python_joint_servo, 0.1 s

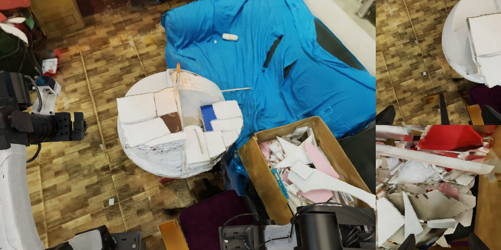R joints -97 92 30 -10 -8 -24, -7 -506 160, 11 -33 -94, -95 -31 0, 59. L joints 13 78 97 -83 7 11, 283 274 488, 45 -1 -89, -1 -100 1, 95. Camera -10 -32 1044, 45 -1 -89, -5 -100 -1
right.servo_j([-1.686, 1.599, 0.529, -0.180, -0.138, -0.417])
right.gripper.move(0.059)
left.servo_j([0.222, 1.367, 1.692, -1.443, 0.117, 0.201])
left.gripper.move(0.095)

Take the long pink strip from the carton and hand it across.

right.servo_j([-1.663, 1.441, 0.690, -0.627, -0.144, -0.641])
right.gripper.move(0.058)
